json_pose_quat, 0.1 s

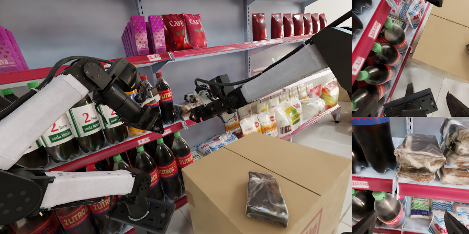R 365 156 617, 56 74 -39, 80 -60 2, 88. L 121 263 659, 55 -18 -82, -31 -95 0, 92. Camera -252 -8 827, 87 40 -30, 36 -92 -18
{"right": {"position": [0.365, 0.156, 0.617], "rotation": [0.242, -0.742, -0.378, -0.499], "gripper": 0.088}, "left": {"position": [0.121, 0.263, 0.659], "rotation": [0.047, 0.942, -0.148, 0.298], "gripper": 0.092}}

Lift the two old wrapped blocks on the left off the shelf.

{"right": {"position": [0.377, 0.169, 0.646], "rotation": [0.248, -0.729, -0.333, -0.544], "gripper": 0.089}}
